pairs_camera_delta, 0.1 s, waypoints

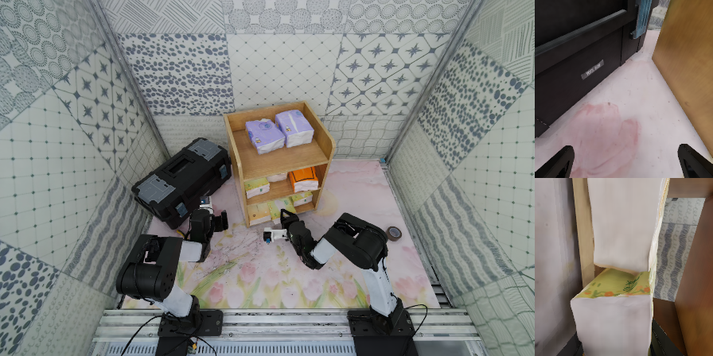R 70 160 975, -32 -51 80, -12 -82 -56, 45. L -223 147 957, 0 -36 93, 100 -7 -2, 91. Camera 900, 0 -64 -77

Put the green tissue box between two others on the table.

R: position x=+19 y=+13 z=-62 rotation rx=+4.4 ry=-2.2 rz=+2.0 grip=-20 | L: position x=+0 y=+0 z=+0
